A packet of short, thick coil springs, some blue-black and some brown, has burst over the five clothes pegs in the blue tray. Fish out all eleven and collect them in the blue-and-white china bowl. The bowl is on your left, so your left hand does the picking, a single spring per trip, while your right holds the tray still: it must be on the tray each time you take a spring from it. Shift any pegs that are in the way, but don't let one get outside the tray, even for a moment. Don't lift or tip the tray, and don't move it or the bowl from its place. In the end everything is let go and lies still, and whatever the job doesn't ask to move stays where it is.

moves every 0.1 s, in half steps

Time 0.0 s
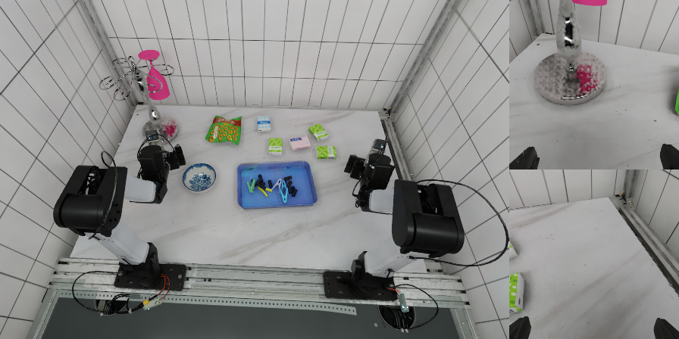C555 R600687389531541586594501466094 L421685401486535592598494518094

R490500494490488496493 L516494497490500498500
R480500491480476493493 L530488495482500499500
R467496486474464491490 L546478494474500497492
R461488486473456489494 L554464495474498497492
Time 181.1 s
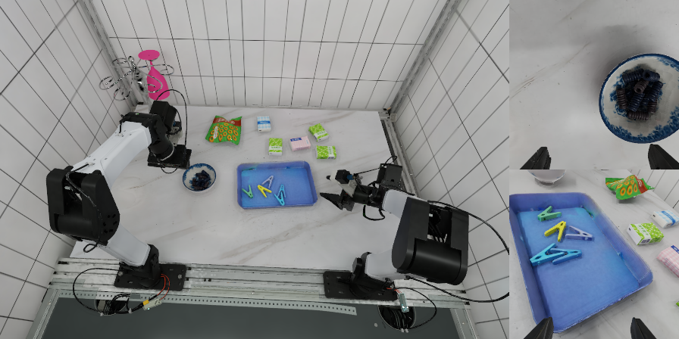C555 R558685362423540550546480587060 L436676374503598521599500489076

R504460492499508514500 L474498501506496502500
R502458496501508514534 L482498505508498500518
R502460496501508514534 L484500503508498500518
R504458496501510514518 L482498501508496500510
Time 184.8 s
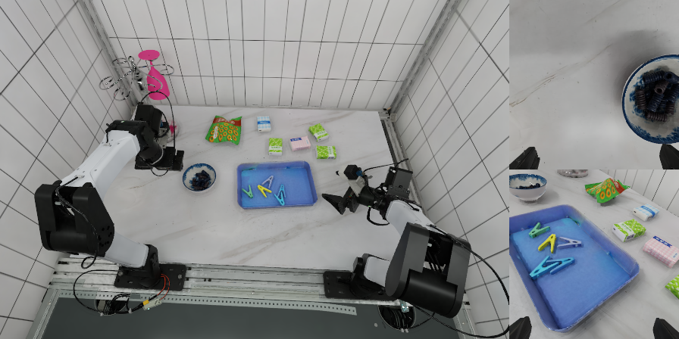C555 R561679361428537558559490580093 L430675373501596528600500494093

done
